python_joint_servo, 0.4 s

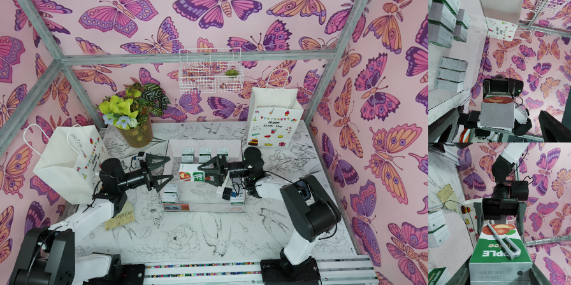R joints 24 98 43 58 -71 -77, 274 -4 238, -10 99 2, 16 -1 99, 49. L joints -8 73 30 35 59 -91, 300 114 236, 38 -92 -8, 17 -2 98, 92. Camera -133 -40 919, 62 -1 -78, -3 -100 -1
right.servo_j([0.426, 1.702, 0.754, 1.011, -1.243, -1.351])
right.gripper.move(0.049)
left.servo_j([-0.145, 1.280, 0.524, 0.609, 1.025, -1.593])
left.gripper.move(0.092)

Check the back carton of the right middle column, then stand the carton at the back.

right.gripper.move(0.038)
left.servo_j([-0.227, 1.279, 0.518, 0.631, 0.938, -1.614])
left.gripper.move(0.082)
